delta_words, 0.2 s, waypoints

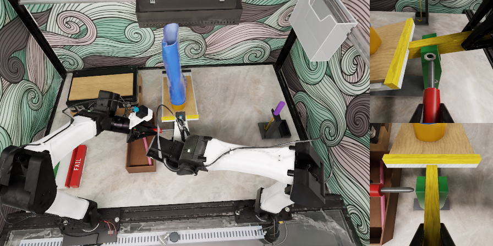R -14 669 341, -5 69 72, 100 0 7, 16. L -116 686 389, 89 45 6, 7 -2 -100, 18. Camera 853, 0 85 52, 100 1 0

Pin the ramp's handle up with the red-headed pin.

R right 1 up 2 away 2 tipaway 1 close 16 L right 8 down 1 tipaway 0 close 18
